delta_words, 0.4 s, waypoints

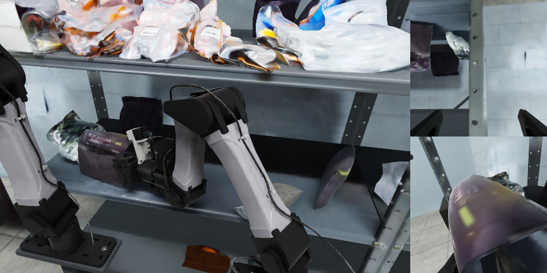R -239 448 635, -87 2 50, 49 19 85, 36. L -547 301 575, 18 58 80, -97 -3 24, 92. Camera 531, 0 51 86, 100 0 0

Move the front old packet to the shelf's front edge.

R right 1 down 10 near 5 tipright 2 close 36 L right 0
